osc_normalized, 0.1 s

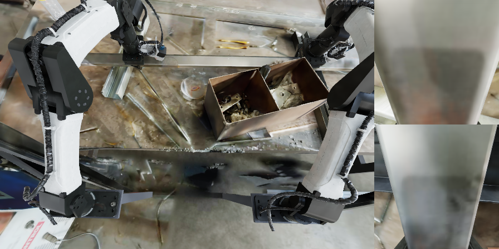R 522 -433 43, 18 1 -98, -98 -1 -18, 48. L 514 199 52, 19 3 -98, -98 -1 -19, 47. Camera 49 -3 551, 37 1 -93, 2 -100 0

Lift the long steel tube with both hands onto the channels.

[0.016, -0.009, -0.004, -0.010, -0.015, -0.001, 0.87, 0.021, -0.008, -0.003, -0.010, -0.018, -0.001, 0.96]
